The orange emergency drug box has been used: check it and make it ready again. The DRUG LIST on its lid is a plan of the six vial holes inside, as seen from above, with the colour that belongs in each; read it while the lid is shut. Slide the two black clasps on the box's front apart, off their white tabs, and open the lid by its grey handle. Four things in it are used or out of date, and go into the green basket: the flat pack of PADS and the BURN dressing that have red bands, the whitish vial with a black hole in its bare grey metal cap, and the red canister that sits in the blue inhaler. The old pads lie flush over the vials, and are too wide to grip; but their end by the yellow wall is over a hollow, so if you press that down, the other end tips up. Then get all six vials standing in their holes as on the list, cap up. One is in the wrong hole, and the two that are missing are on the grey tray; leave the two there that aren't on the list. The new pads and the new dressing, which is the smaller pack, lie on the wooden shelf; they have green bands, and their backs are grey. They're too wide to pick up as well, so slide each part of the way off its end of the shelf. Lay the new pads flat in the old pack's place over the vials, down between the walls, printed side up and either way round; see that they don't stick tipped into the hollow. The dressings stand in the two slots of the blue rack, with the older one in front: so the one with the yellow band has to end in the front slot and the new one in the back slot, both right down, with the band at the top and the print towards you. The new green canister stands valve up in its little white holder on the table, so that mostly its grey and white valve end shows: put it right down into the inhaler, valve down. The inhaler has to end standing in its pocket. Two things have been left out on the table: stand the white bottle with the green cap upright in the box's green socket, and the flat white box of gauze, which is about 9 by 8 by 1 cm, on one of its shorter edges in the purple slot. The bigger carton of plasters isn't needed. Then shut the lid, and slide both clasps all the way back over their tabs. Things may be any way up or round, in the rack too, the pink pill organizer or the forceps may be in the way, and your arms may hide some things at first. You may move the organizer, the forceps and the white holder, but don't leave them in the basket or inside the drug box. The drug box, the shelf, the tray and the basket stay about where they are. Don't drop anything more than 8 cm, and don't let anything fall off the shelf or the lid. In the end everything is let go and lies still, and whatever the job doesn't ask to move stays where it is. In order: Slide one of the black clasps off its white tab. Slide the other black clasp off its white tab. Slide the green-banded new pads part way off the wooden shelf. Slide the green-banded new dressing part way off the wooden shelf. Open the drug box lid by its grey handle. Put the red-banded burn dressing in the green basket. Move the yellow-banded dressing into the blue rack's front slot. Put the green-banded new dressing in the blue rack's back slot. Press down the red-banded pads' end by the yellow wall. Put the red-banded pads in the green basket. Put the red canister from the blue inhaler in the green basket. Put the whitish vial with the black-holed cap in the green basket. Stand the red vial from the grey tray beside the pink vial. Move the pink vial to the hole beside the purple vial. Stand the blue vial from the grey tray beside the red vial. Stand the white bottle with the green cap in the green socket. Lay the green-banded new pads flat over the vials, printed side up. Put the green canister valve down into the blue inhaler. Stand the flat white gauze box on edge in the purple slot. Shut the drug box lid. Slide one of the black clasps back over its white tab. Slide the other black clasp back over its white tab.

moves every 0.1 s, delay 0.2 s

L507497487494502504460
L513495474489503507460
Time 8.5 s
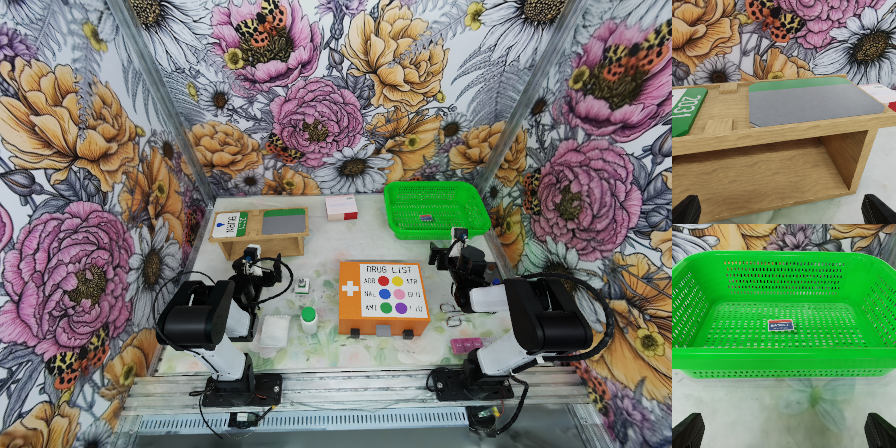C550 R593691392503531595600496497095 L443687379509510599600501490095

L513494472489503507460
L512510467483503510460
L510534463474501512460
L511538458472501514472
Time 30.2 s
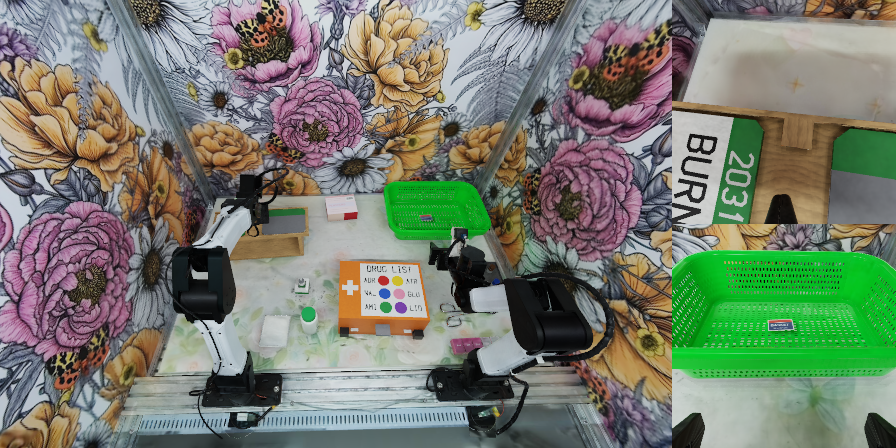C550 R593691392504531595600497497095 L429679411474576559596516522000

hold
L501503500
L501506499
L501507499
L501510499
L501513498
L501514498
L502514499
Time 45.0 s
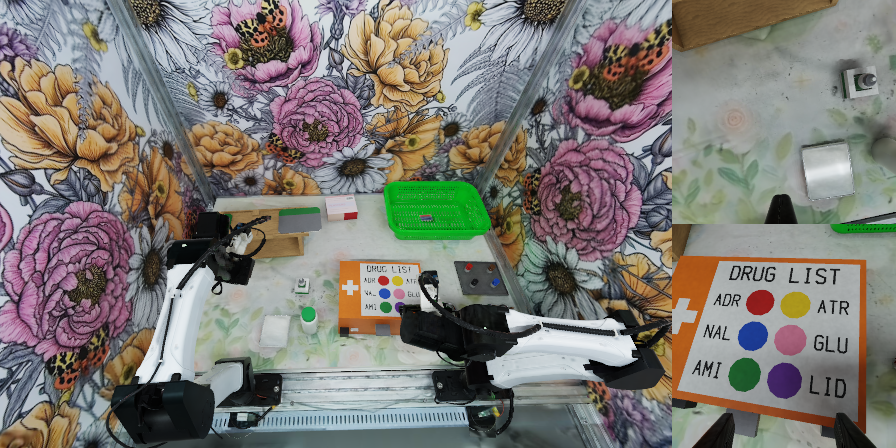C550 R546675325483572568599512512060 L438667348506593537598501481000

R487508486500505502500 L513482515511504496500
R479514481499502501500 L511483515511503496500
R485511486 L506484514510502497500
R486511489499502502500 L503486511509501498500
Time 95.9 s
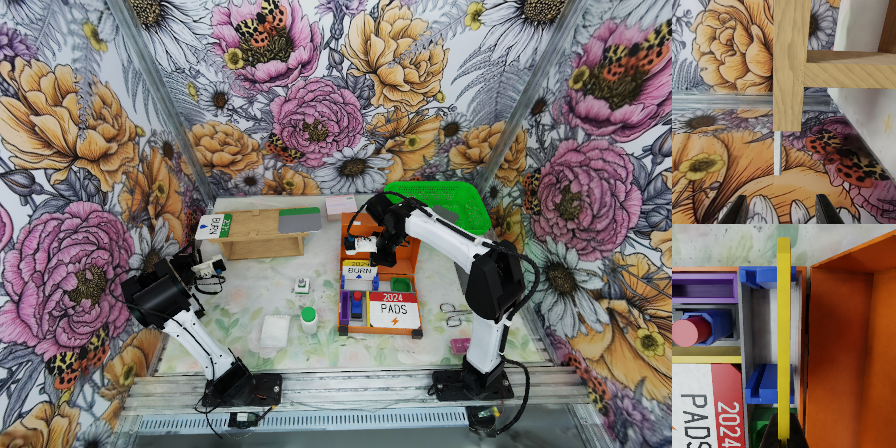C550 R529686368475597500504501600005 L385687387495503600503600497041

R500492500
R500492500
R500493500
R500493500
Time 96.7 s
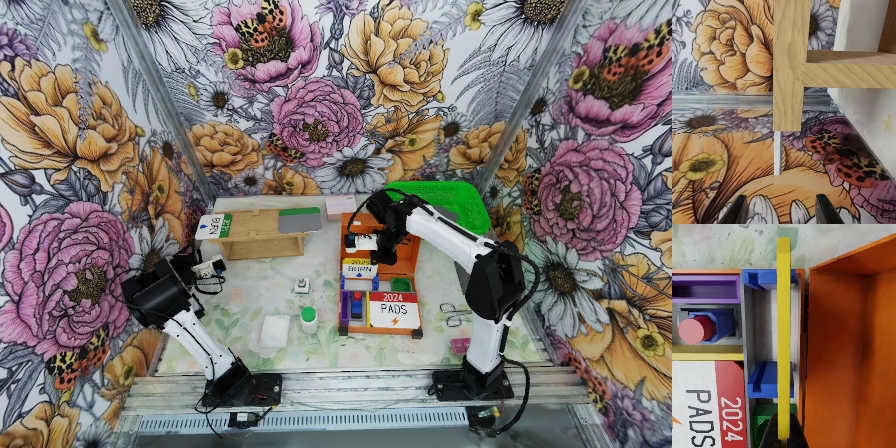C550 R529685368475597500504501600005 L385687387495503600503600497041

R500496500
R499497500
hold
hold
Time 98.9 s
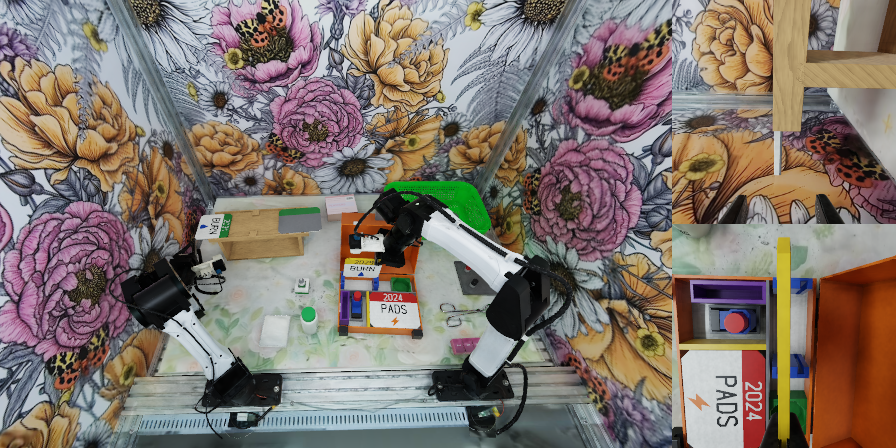C550 R530674361470595506502494600005 L385687387495503600503600497041

R499508498
R500508497
R500508497
R500507497
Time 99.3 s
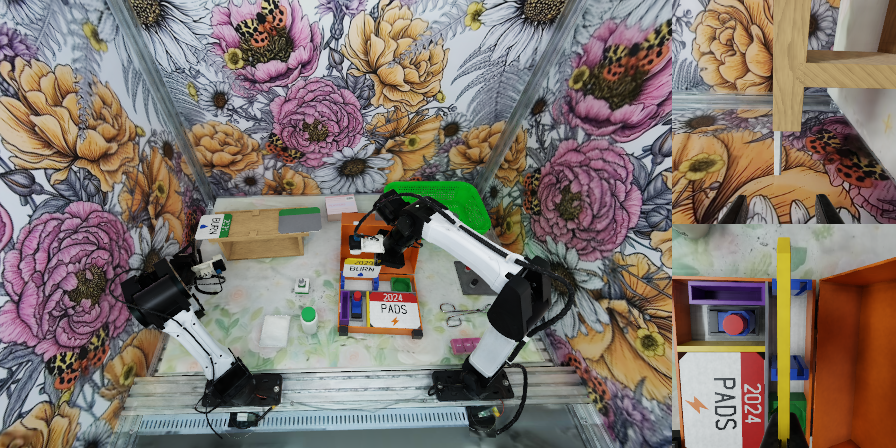C550 R529675361470595507502494600005 L385687387495503600503600497041

R500504499
R500503500
hold
hold
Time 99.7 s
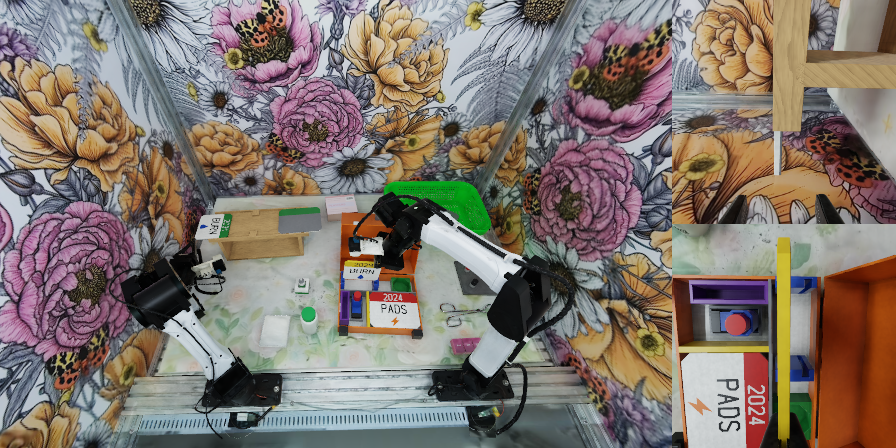C550 R530676360471595506503495600005 L385687387495503600503600497041

R500504500499500499496
R500507501498500498496
R500508501497500498496
R500511502497500498496
R500513502496500497496
R500513502496500497496
R500512502496500497496
R500510502497500498496
R500508501498500498496
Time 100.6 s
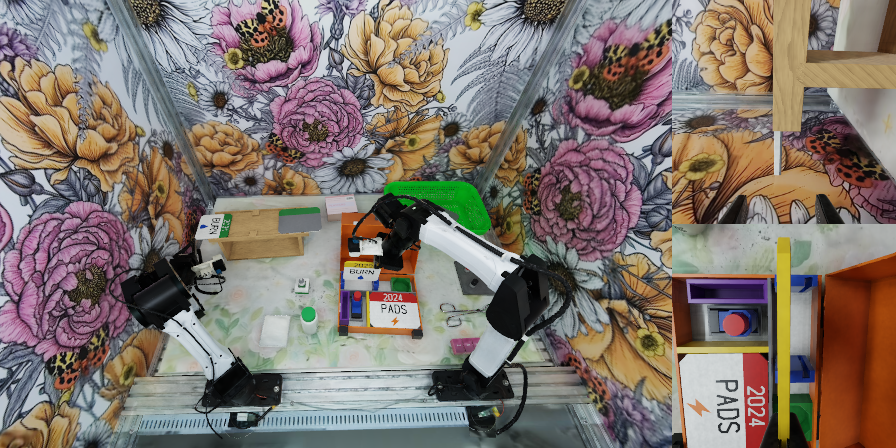C550 R529678360472596505504496600005 L385687387495503600503600497041

R500507502
R500507502
R500507501
R500504501
hold
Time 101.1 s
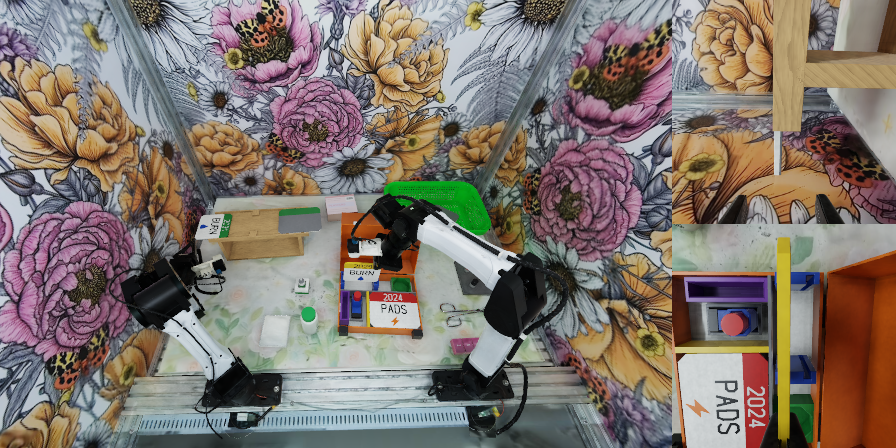C550 R529680361473596503504497600005 L385687387495503600503600497041

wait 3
R499499501
R499500502
R498501502499500500496
R499504501
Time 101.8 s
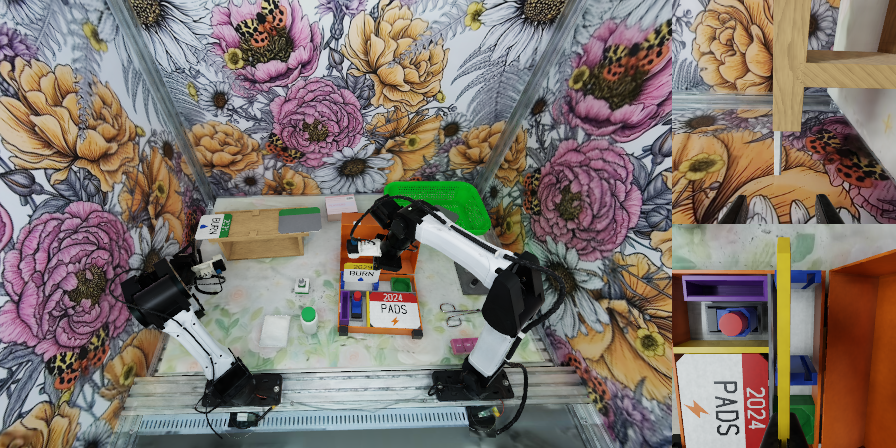C550 R529680361473596503504498600005 L385687387495503600503600497041

R499505501
R499506501498500499496
R499508500497500499496
R499510501497500498496
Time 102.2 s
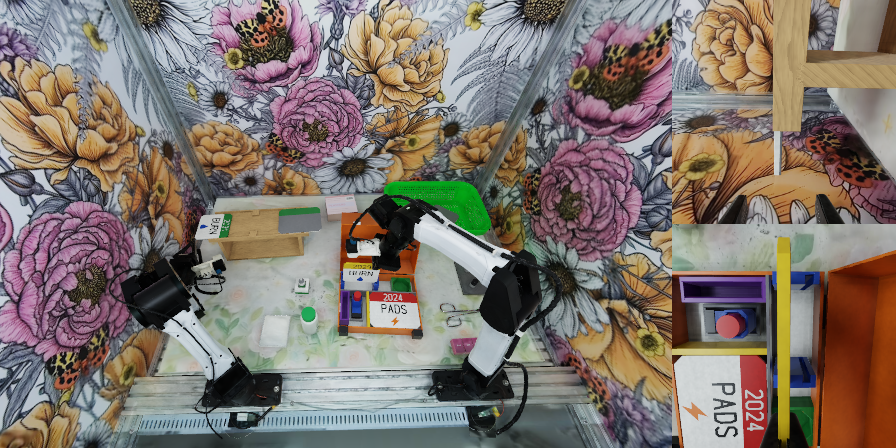C550 R529680361474596503504498600005 L385687387495503600503600497041

R499511501497500498496
R499510502
R498508503
R498504503
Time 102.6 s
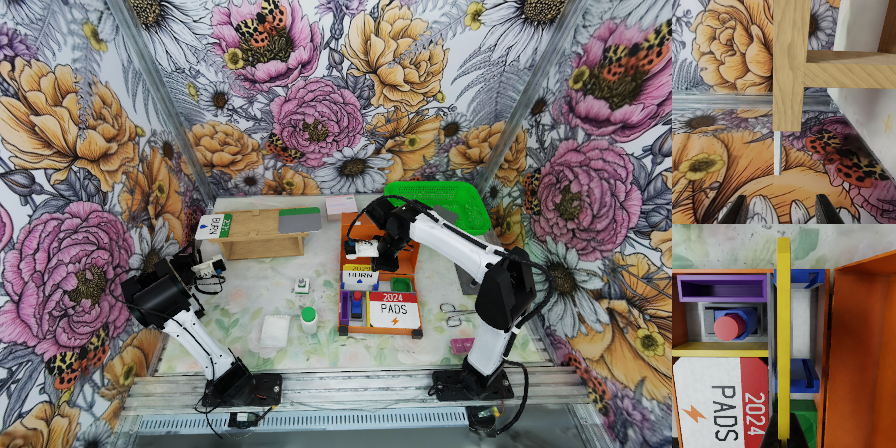C550 R529684361476597499504502600005 L385687387495503600503600497041

R498506502
R498508502
R499510502501500501496
R499512502
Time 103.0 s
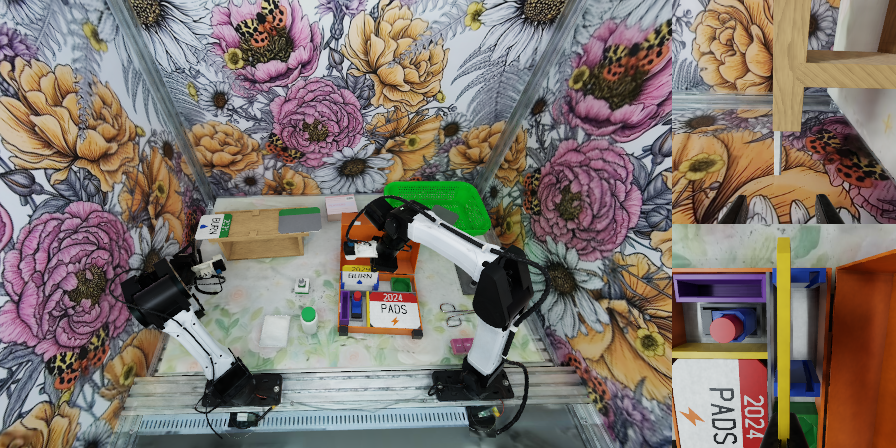C550 R528685362476597499504502600005 L385687387495503600503600497041

R499514502
R498512502
R499512502
R499512502502500501496
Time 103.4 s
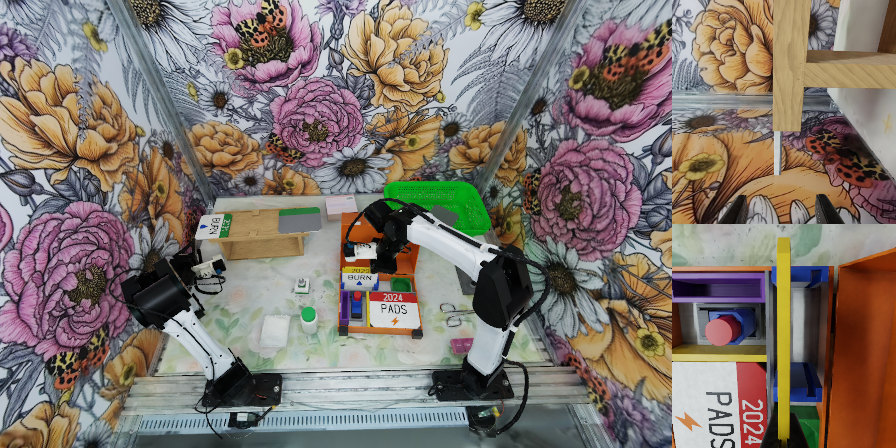C550 R528687362476597499504502600005 L385687387495503600503600497041

R499512502
R499512502
R499511502502500502496
R499510502502500502496
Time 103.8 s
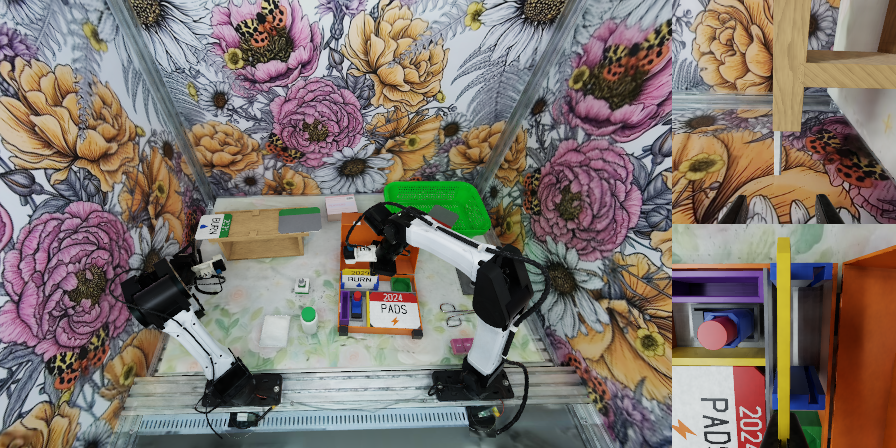C550 R528690362476597499504502600005 L385687387495503600503600497041

R499510502503500502496
R498509501503500502496
R499508501503500502496
R499507501
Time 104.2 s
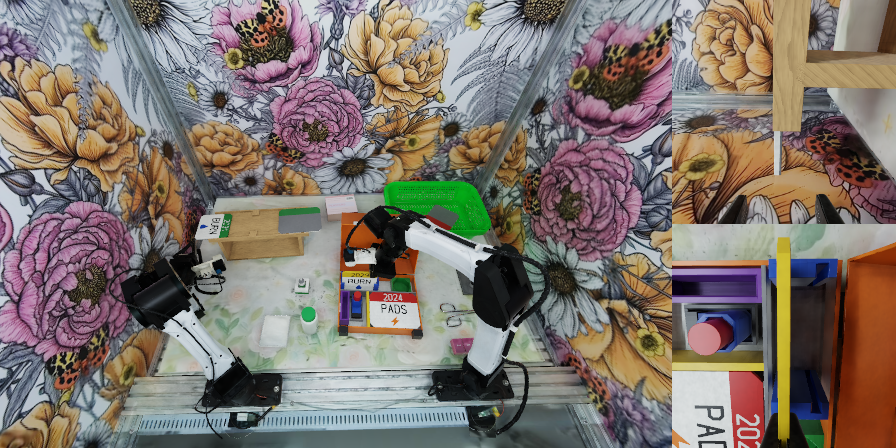C550 R528694362475597499504502600005 L385687387495503600503600497041

R500507500502500501496
R501507499
R501505499
R500503499
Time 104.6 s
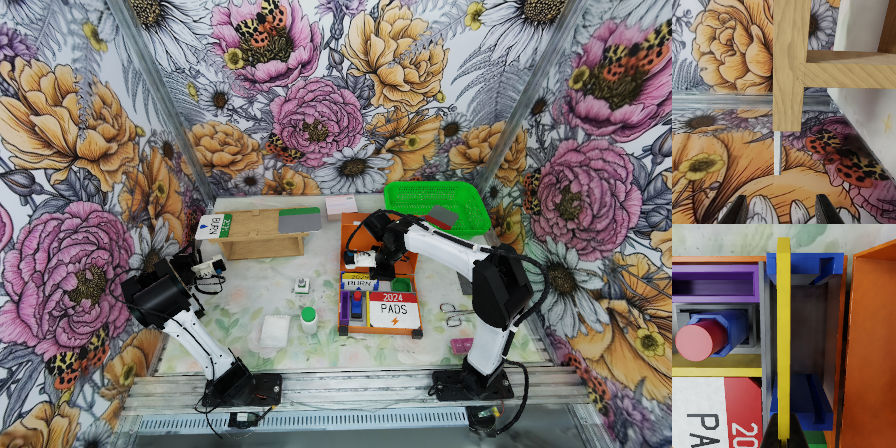C550 R529696361475597500504501600005 L385687387495503600503600497041

R500502499
R500502499
R500502499
R500502499
hold
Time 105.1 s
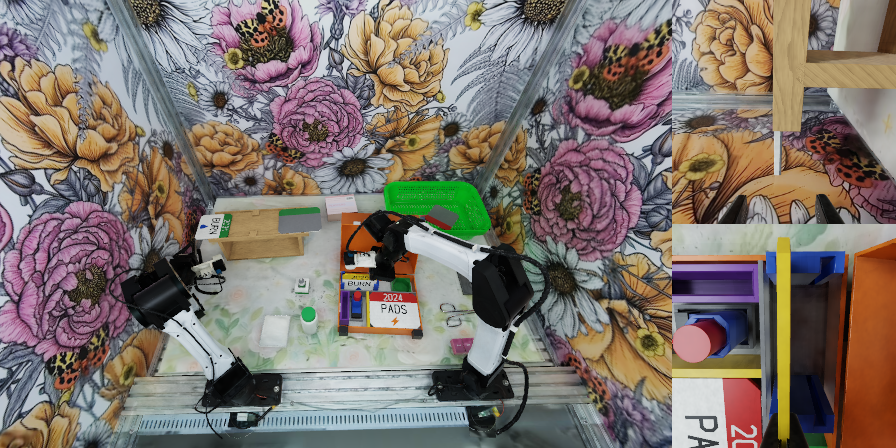C550 R529697361475597500504501600005 L385687387495503600503600497041

hold
hold
hold
hold
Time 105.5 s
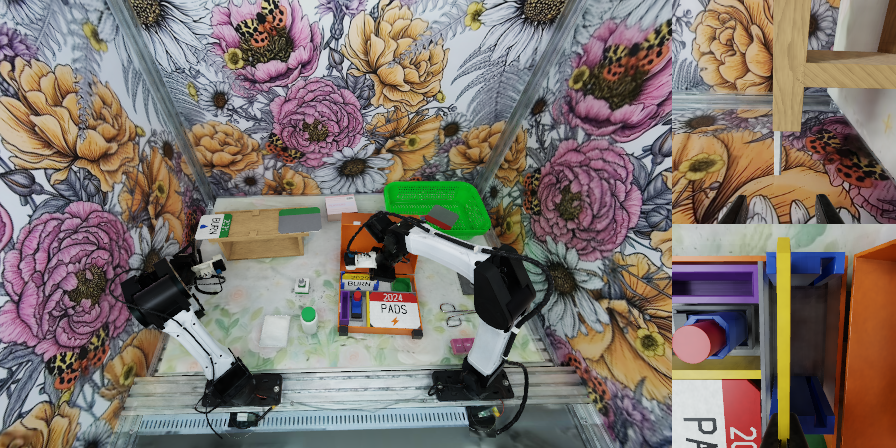C550 R529697361474597501504500600005 L385687387495503600503600497041

hold
L500500503
L500499506501501500500
L500499507
L500500508501502500500
L500501508
L500500508501502501500
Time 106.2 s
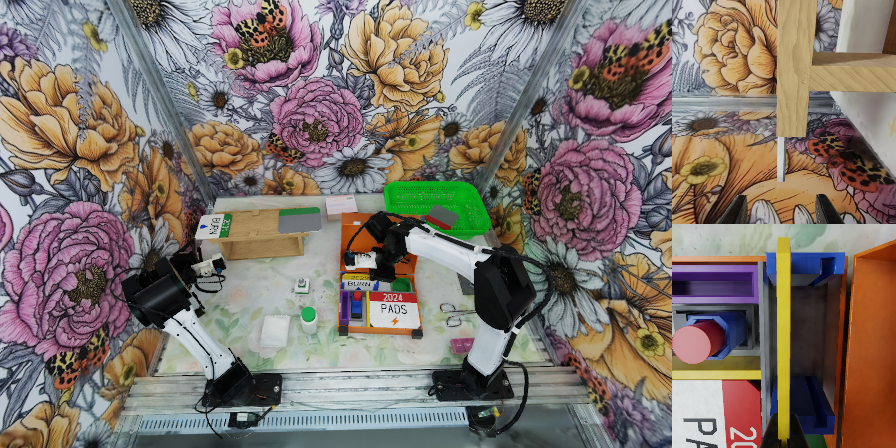C550 R528697361474597501504500600005 L385687388496502600503600498041

L500500509
L501501509
L501502508500502500500
L501503508
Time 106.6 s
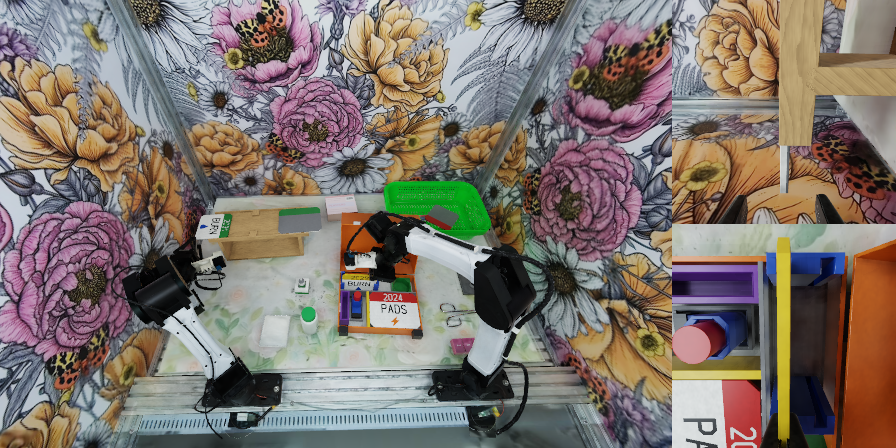C550 R528697361474597501504500600005 L385686391498501600501600499041

L500503508500502500500
L500503508
L501503509501502500500
L501503509
